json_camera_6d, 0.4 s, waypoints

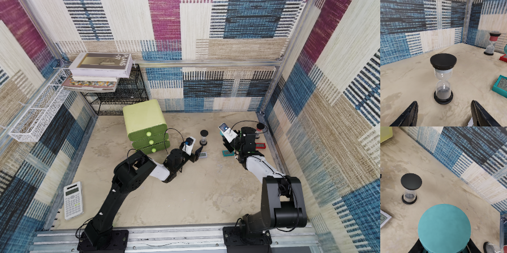R 188 44 916, -31 -34 89, 75 -66 1, 35. L 36 102 990, 62 -54 57, 78 48 -40, 66. Camera 904, 0 -63 -78
{"right": {"position": [0.188, 0.044, 0.916], "rotation": [-0.578, -0.671, -0.464, 0.754, -0.657, 0.012], "gripper": 0.035}, "left": {"position": [0.036, 0.102, 0.990], "rotation": [0.057, -0.688, -0.723, 0.782, 0.481, -0.396], "gripper": 0.066}}

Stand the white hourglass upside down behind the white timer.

{"right": {"position": [0.223, 0.001, 0.950], "rotation": [-0.097, -0.729, -0.677, 0.992, -0.125, -0.008], "gripper": 0.000}, "left": {"position": [0.035, 0.082, 0.967], "rotation": [0.017, -0.653, -0.757, 0.784, 0.479, -0.396], "gripper": 0.066}}
